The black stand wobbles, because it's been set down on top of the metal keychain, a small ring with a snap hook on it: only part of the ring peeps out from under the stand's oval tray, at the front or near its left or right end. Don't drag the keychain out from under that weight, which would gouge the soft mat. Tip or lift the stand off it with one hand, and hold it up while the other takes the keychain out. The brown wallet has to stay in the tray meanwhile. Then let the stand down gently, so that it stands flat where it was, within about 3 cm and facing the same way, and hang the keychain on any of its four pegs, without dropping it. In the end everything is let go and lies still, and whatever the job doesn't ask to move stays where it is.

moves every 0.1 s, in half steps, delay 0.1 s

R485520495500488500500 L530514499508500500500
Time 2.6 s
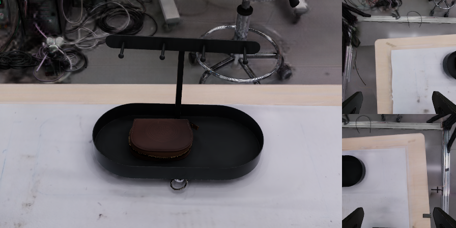C547 R589601380502590544600499497093 L411599389501586551600500497093

R469540491500476500500 L559526499516500501500
R448562484502462501500 L593538488525498499491
R430566481505450504500 L604536481534492500491
R423570477507444504500 L604542479534488500490
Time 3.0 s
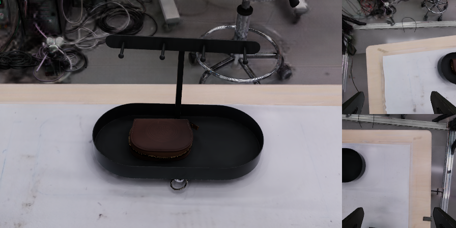C547 R583610378497590542599499511093 L427605389506579561599501489084

R421574478507442504500 L597546483534482500494
R419576478505440504500 L591550490534478500492
R420576476505440506500 L586550492535474500494
R421574476505442506500 L581546495539474501492
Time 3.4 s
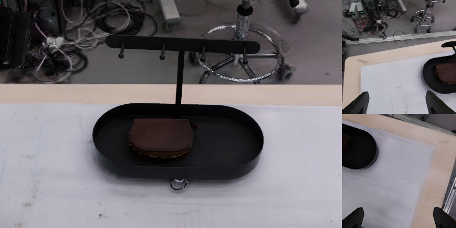C547 R572624375484590541592500538093 L450615387509567574599502486073

R421574476505442506500 L580542497542474500494
R421574476507440506500 L582544500541474502492
R422576474505440506500 L582548500541476504494
R423576473505442506500 L582546500541478504492
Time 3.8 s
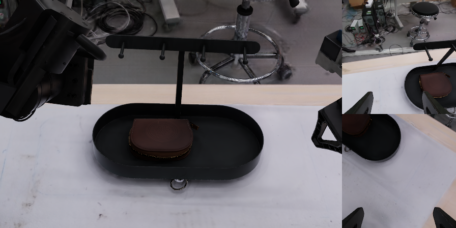C547 R561638371471589535577500563093 L471624386508551586599502489063

R423576473505442506500 L584544498543480504494
R427574472504444507500 L587544497543482504492
R431572473500446506500 L587546495541484508494
R443560474500456506500 L582544498539484510492
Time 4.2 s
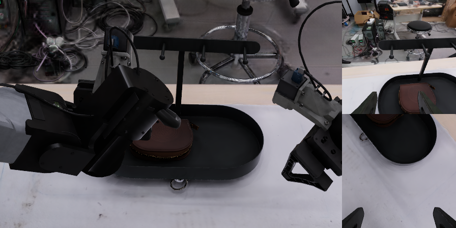C547 R550651368462588527556499583093 L491633387507531595600499493052

R453548477500464506500 L582542500538486513494
R468528482500476506500 L572524509532488512495
R479514487498486506500 L566508518526490512500
R486504492499492504500 L542490527516492509500
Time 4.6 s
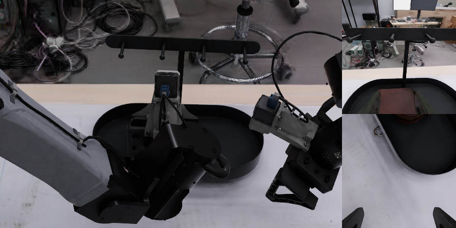C547 R546656366458588522545499589093 L505641388503514599600498497045

R488502492499494504500 L528484531510494509500
R490502493499494504500 L514482523505494506500
R489502495499494504500 L507484517503494503500
R491502495499496504500 L503488511
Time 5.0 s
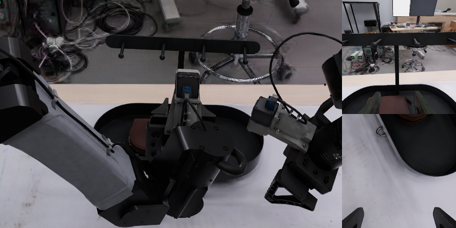C547 R545656366457588521543499590093 L509640390503510599600500497045

R493502496 L502492509
R497502497 L502492509
L502492509
L500494508
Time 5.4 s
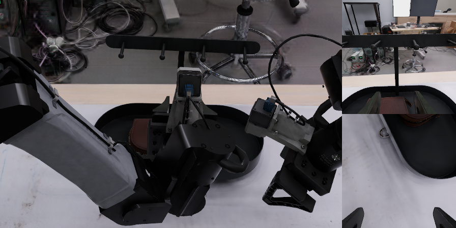C547 R545657365456587520542500591093 L509639391502510599600501498045

L498496506
hold
hold
hold
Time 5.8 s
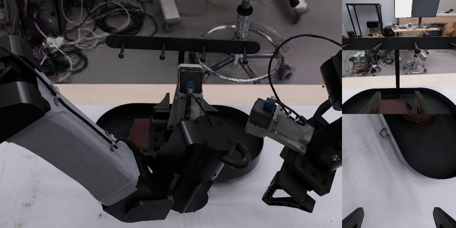C547 R544657365456587520542501591093 L509639391500509600600501500045

hold
L500502529
L497504560
L498506583500500500500
L505508587
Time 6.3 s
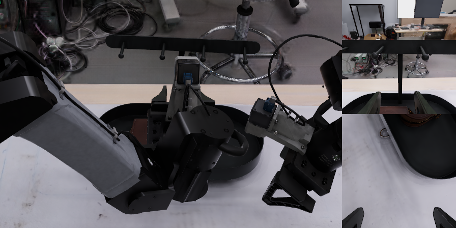C547 R544657365456587520542501591093 L507639400496509600600501504045

L514508577498508501500
L516508572498510501500
L518504558498512499500
L517506549500512500500
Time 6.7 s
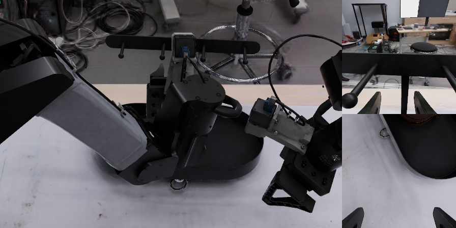C547 R544657365456587520542501591093 L506641413494510599600502506045

L517502526501510498500
L517502512500510500500
L516498501499508498460
L515498498499508498460
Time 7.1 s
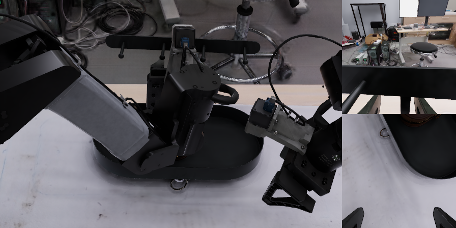C547 R544657365456587520542501591093 L507641417496510599600502504021

L513498500501506498480
L505500497500504500491
L505500497500504500491
L505500497500504500491
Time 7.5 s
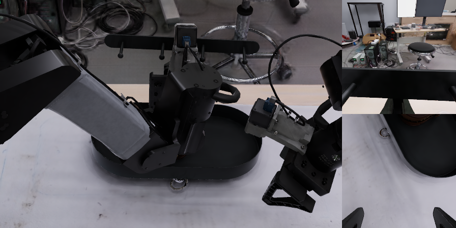C547 R544657365456587520542501591093 L508641417498510600600501502010

L505500497
hold
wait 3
L493478496502502492491
L483454493507500485491
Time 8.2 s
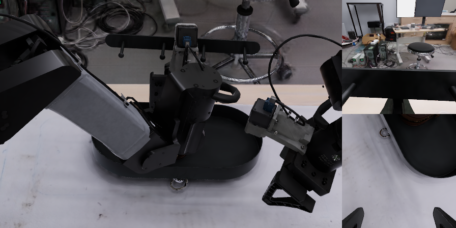C547 R544657365456587520542501591093 L508641417499509600600500501010

L483432493505500485491
L485410493504498487491
L487408496506496487491
L490410499509496484491
